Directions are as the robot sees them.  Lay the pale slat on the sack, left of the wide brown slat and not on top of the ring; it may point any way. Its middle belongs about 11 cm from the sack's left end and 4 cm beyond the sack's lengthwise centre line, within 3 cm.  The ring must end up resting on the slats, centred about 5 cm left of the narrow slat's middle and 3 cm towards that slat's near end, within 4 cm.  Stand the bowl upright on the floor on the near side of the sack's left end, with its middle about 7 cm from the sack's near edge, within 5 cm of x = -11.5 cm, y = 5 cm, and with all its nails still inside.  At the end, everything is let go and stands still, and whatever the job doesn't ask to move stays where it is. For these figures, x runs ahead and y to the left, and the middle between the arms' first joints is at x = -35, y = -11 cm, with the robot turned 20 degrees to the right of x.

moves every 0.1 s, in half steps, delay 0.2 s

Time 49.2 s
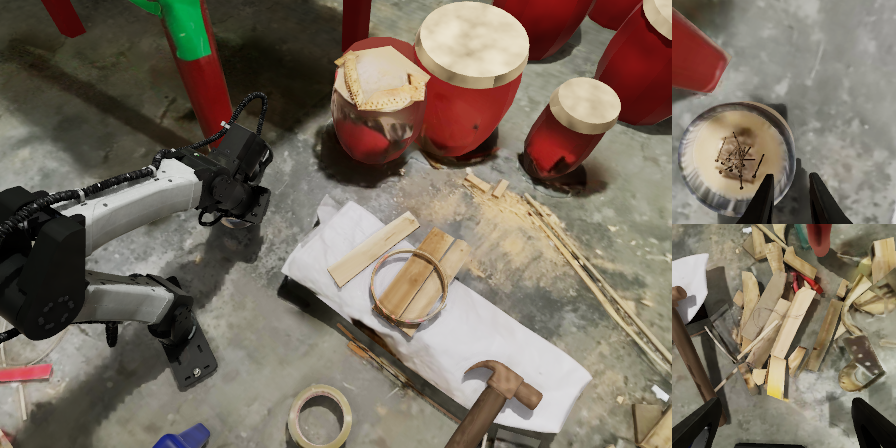C563 R572623191541587527555500416094 L455689354508594533596502471025

L502516507
L502510507
L502506507
L504506505
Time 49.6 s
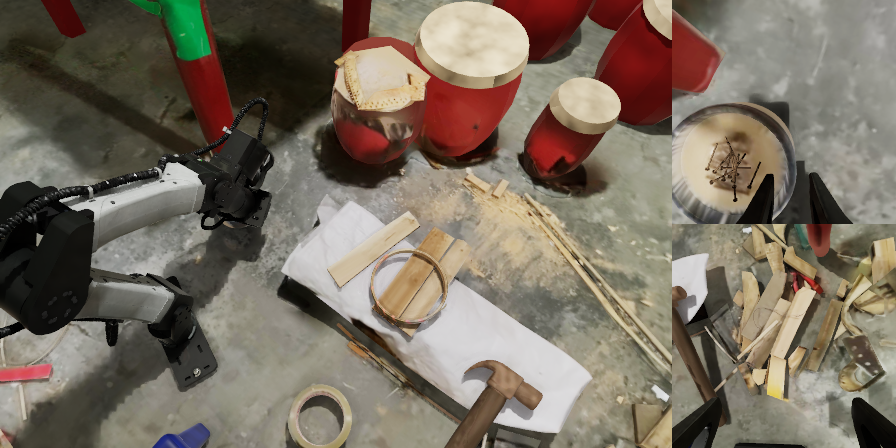C563 R572623191541587527555500416094 L455693354508594533596502471025

L502504504
L500504503
hold
hold
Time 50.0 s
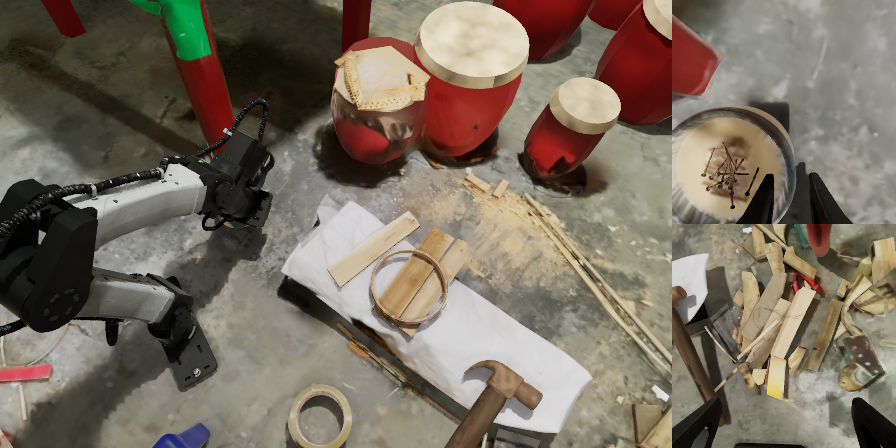C563 R572623191541587527555500416094 L455693355509594534596502471025

hold
L500502500498502496491
L500502500497502498491
L502502497497502498485
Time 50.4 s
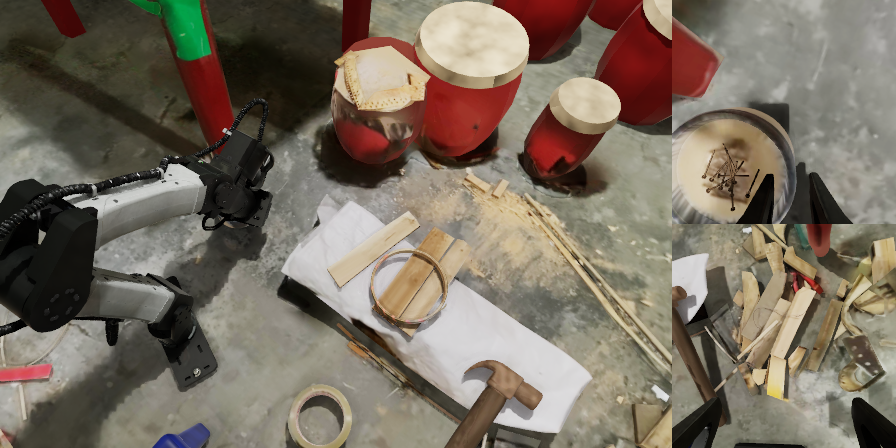C563 R572623191541587527555500416094 L455693355509594534596502471022

L508502496498504496488
L506502495497504498491
L503504492497502498495
L503504492
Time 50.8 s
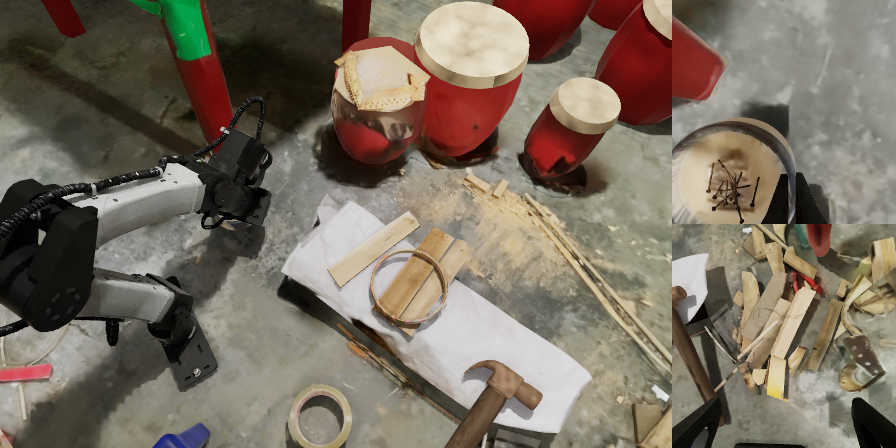C563 R572623191541587527555500416094 L455693356509593535596501472006

L503504492
L503494492
L503484492
L503464492
L505444494
L507420480
L510400470
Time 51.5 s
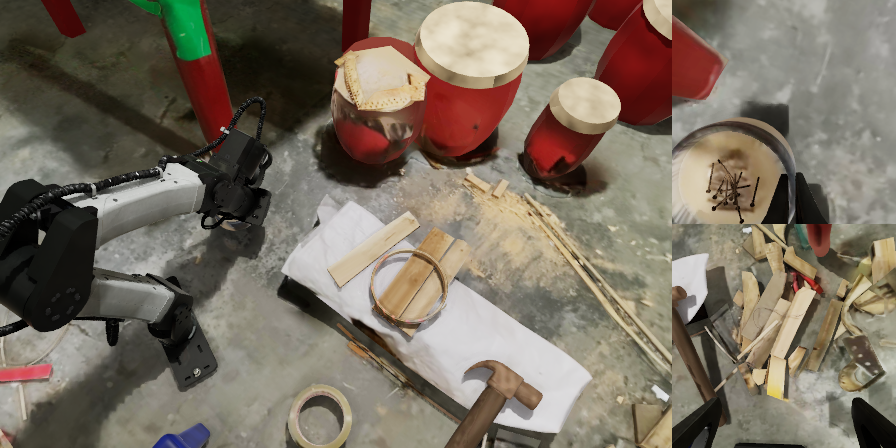C563 R572623191541587527555500416094 L454692354508594532596501471005

L512396438
L512404408
L508422398499498502496
L498432403499494504496
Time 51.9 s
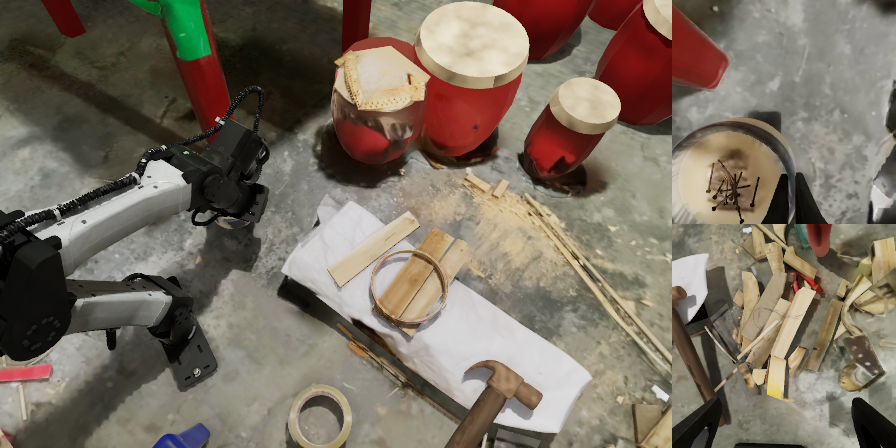C563 R572623191541587527555500416094 L458680348513593533595498467005

L492442421500488507496
L491442426501486506496
L495442428505486504496
L495442431506486502496
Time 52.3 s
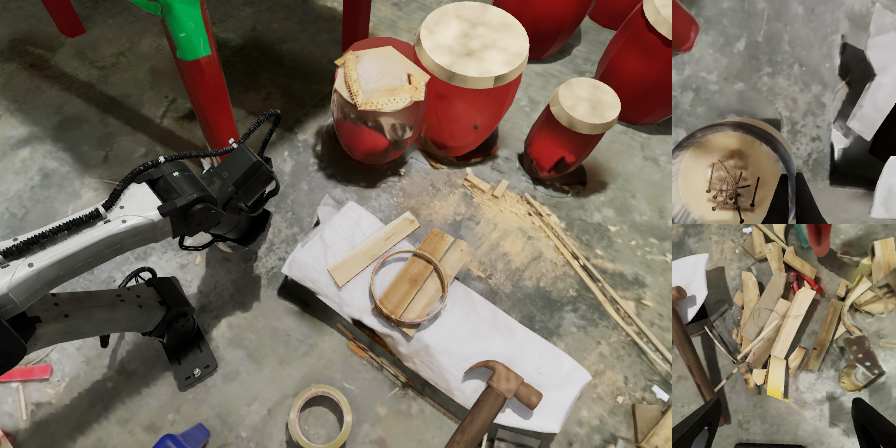C563 R572623191541587527555500416094 L461674334514594530593498464005

L498444433507484500496
L500446434507480500496
L500450440509480502496
L505456441509480502496
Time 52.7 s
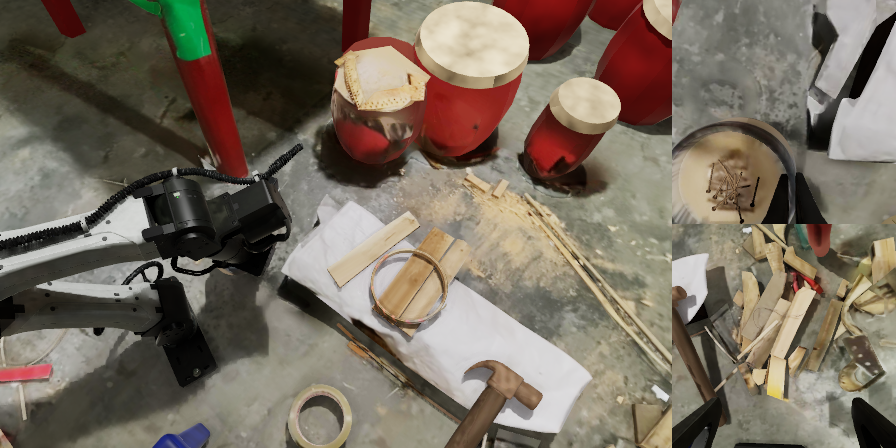C563 R572623191541587527555500416094 L465668319514595529592498462005

L510460444509478502496
L511466453509480502496
L519472459510480500496
L521476466511482498496
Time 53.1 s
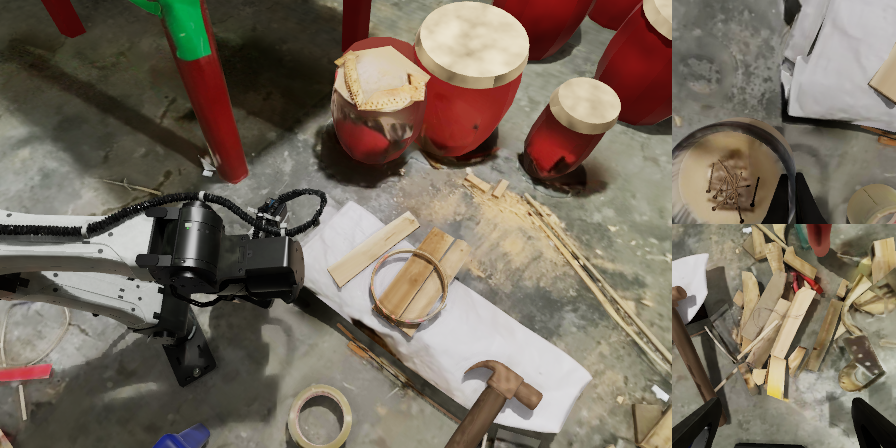C563 R572623191541587527555500416094 L470665306513595528593499463005

L517476475511486498496
L518480483511488498496
L516484492511490498496
L518486493511492498496
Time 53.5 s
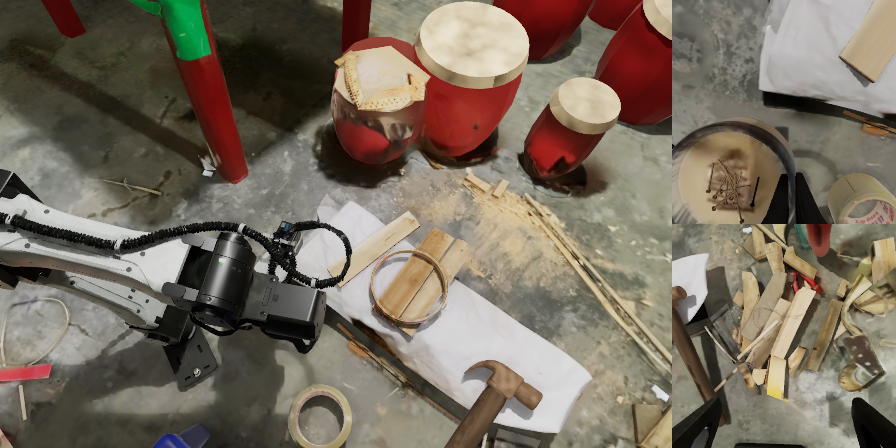C563 R572623191541587527555500416094 L475666299511595529594499467005

L517482498511494496496
L518480499510496493496
L519480502509496492496
L519482502510498493496
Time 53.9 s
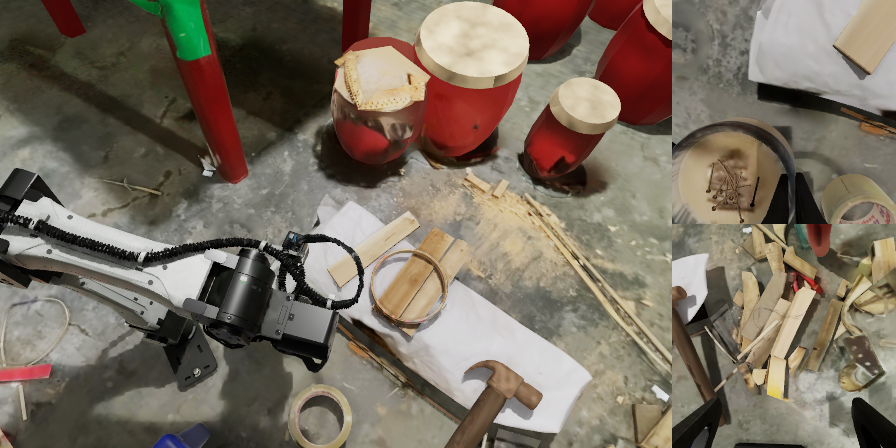C563 R572623191541587527555500416094 L477667296508595530595502469005

L520482503509498494496
L518480503509498494496
L518478503508498493496
L515480504508500493496
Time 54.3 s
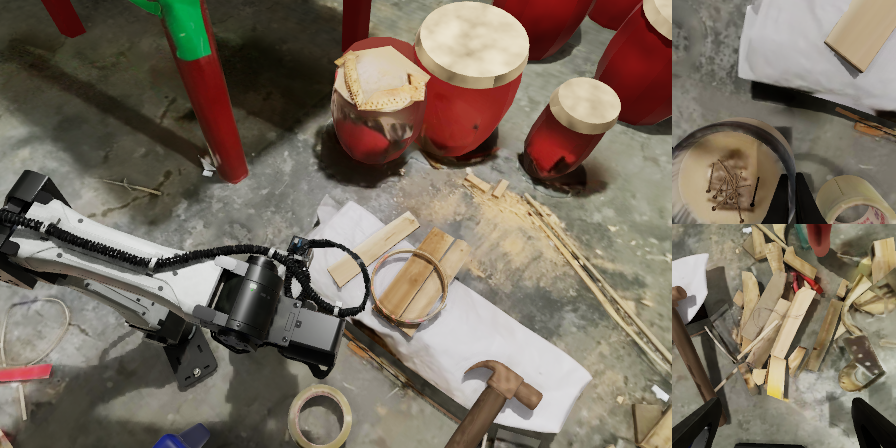C563 R572623191541587527555500416094 L479668295508595530595502469005

L512478504509500494496
L509478504509500494496
L508476506509500494496
L507476508509500494496
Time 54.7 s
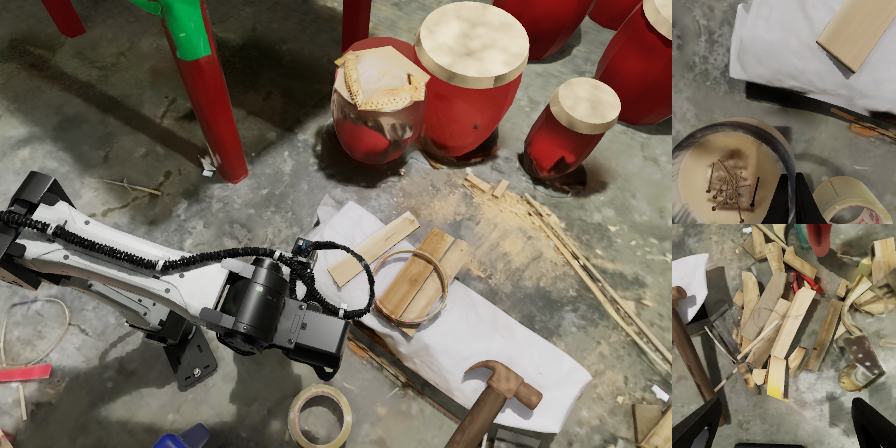C563 R572623191541587527555500416094 L480669295509595530595501470005

L506476509509500494496
L504476508509500494496
L503476510509500494496
L503476510508500496496
L503476510510500497496
L503476510510500497496
L503476510510500497496
L503474510509500494496
L503474510508500496496
L498478509510500497496
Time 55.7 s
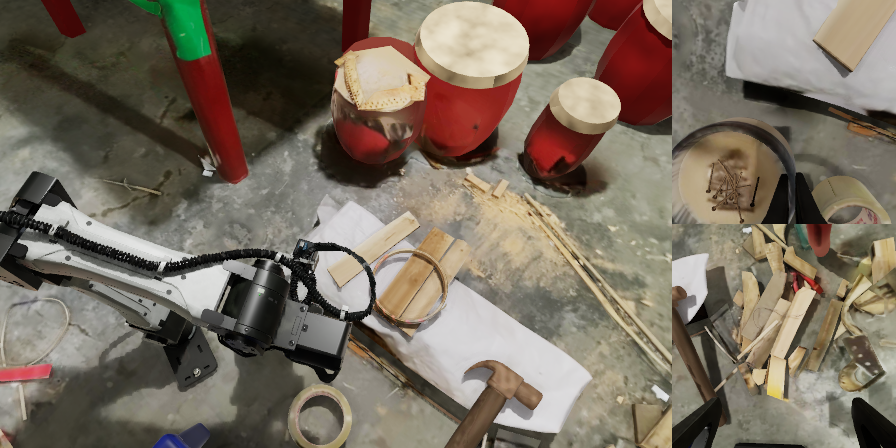C563 R572623191541587527555500416094 L481669295510595530595500470005

L496482509508500499496
L496482509508500499496
L496484509507500500496
L494484508507500500496
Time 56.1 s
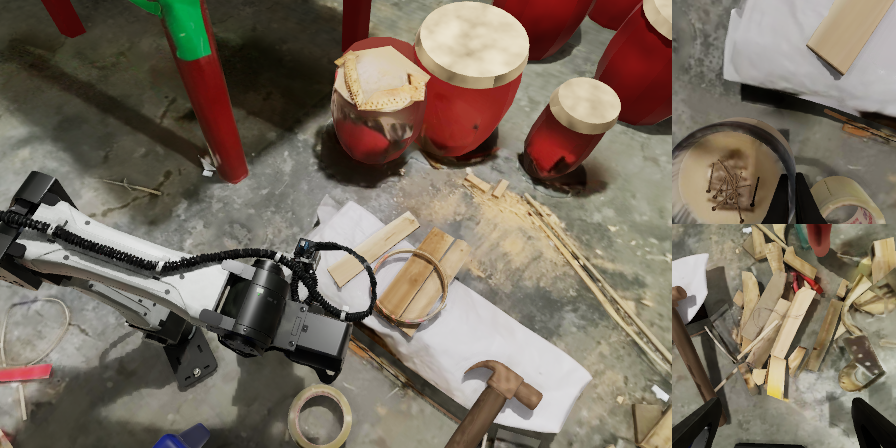C563 R572623191541587527555500416094 L482668295511594531595499469005

L494484508507500500496
L494484508507500500496
L494484508507498500496
L494484508507498500496
L494486508507500500496
L491488508
L491490508
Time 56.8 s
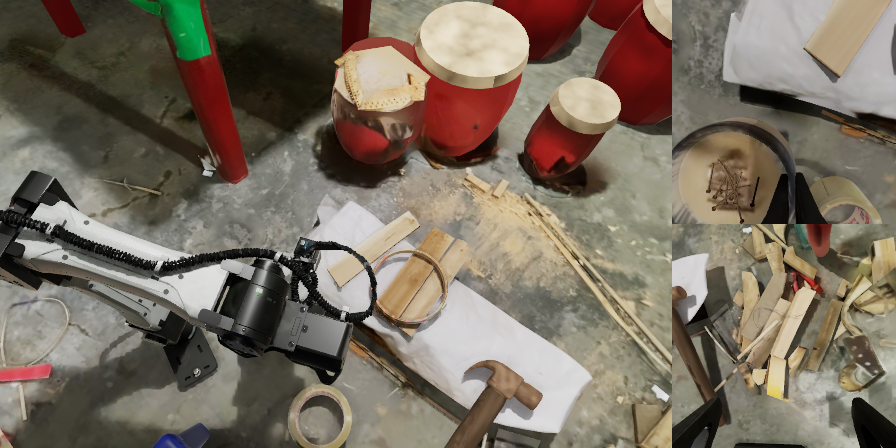C563 R572623191541587527555500416094 L482667295512594532595498470005

L490490507
L490490507
L490490507
L490490507
L490490507
L492490507
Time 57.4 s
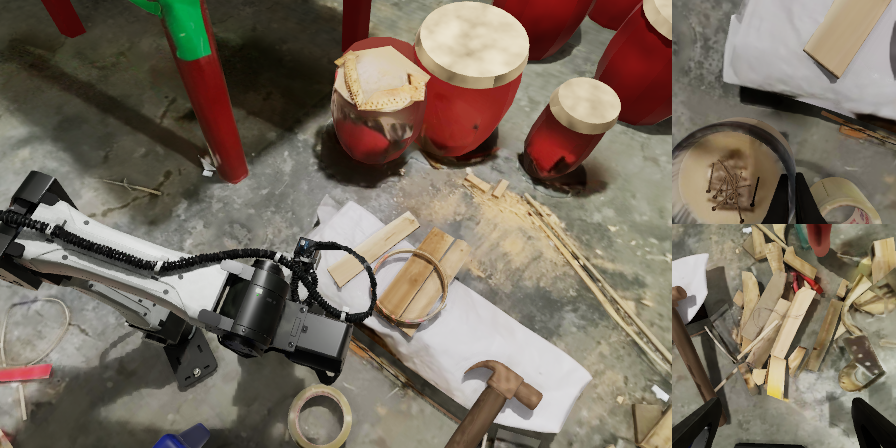C563 R572623191541587527555500416094 L482667295512594532595499469005

L495492504
L498494503
L499496502
L499496502
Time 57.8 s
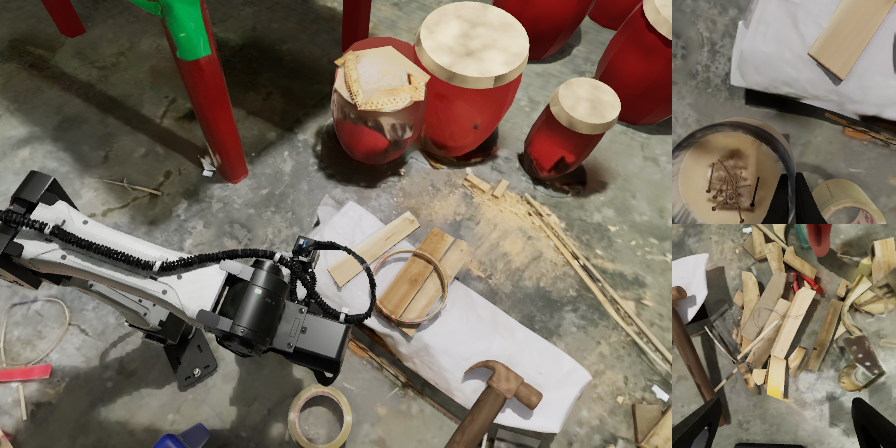C563 R572623191541587527555500416094 L481667295511593534595500469005

L499496502
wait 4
L502508501
L503518502
L505542504
L505566506
L505588504
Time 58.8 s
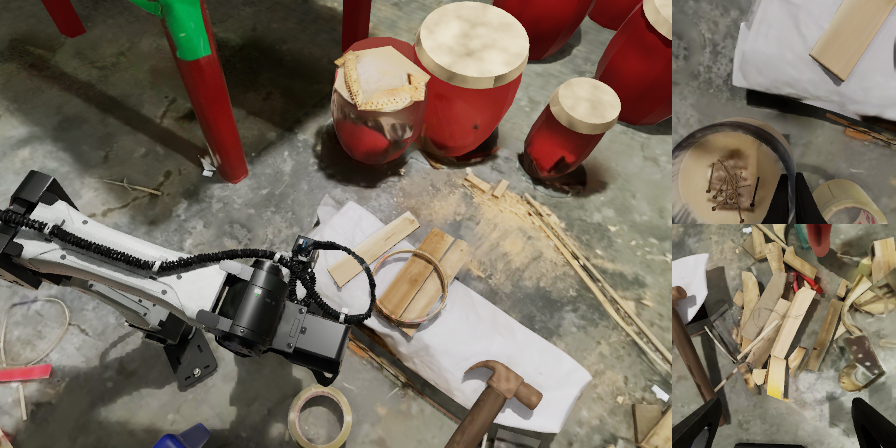C563 R572623191541587527555500416094 L481667296511593535595501469005

L512590501
L516582499
L518572499496500495496
L516562499496500495496
